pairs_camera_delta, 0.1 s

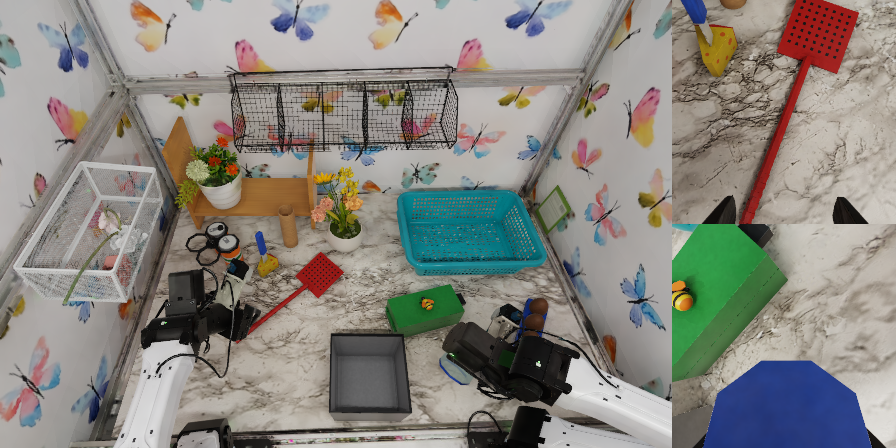R 275 265 769, 3 14 99, 83 56 -10, 62. L -199 187 819, 36 4 93, 89 30 -35, 54. Camera 886, -1 -65 -76

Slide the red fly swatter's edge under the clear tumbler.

R: position x=+6 y=-16 z=-1 rotation rx=+12.2 ry=+3.2 rz=-10.2 grip=-41 | L: position x=+4 y=+2 z=+19 rotation rx=+4.9 ry=+5.6 rz=+4.4 grip=-1
